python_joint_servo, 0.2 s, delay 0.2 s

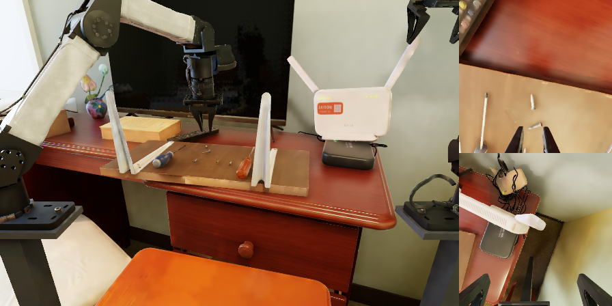R joints -12 78 97 -84 -5 -11, 278 -447 310, 45 0 -89, -1 -100 0, 95. L joints -43 131 117 -70 -4 -42, 354 87 83, 13 -2 -99, -1 -100 1, 21. Camera -408 1 289, 94 2 -35, 2 -100 -1
right.servo_j([-0.217, 1.355, 1.699, -1.458, -0.093, -0.192])
right.gripper.move(0.095)
left.servo_j([-0.750, 2.293, 2.045, -1.217, -0.075, -0.739])
left.gripper.move(0.021)

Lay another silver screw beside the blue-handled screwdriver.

left.servo_j([-0.739, 2.369, 2.047, -1.191, -0.061, -0.773])
left.gripper.move(0.022)
